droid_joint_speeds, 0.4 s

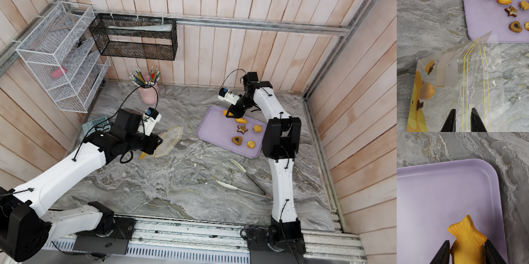R joints 10 145 132 -60 -24 -52, 534 -143 60, 19 44 -88, 91 -42 -2, 38. L joints -24 67 49 -31 11 -5, 287 145 169, 51 -43 -74, -45 -87 20, 16. Camera -113 -22 842, 56 2 -83, 7 -100 2

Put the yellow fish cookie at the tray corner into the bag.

[0.21, -0.50, -0.58, -0.04, -0.19, 0.35, 0.62, 0.00, 0.09, 0.15, -0.18, -0.01, 0.01, 1.00]
